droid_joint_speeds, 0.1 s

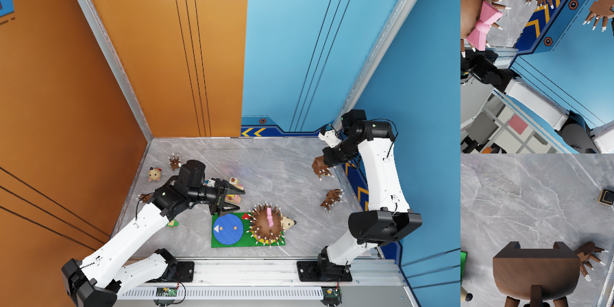R joints -6 95 114 -91 -4 -21, 328 -322 296, 31 4 -95, 26 -96 4, 7. L joints -37 60 58 -31 46 -98, 162 30 305, 3 -93 -38, 56 -30 78, 56. Camera -124 56 884, 65 0 -76, 0 -100 -1

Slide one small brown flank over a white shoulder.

[0.33, 0.22, 0.22, 0.00, -0.15, -0.34, 1.00, 0.00, 0.00, 0.00, 0.00, 0.00, 0.00, 0.43]
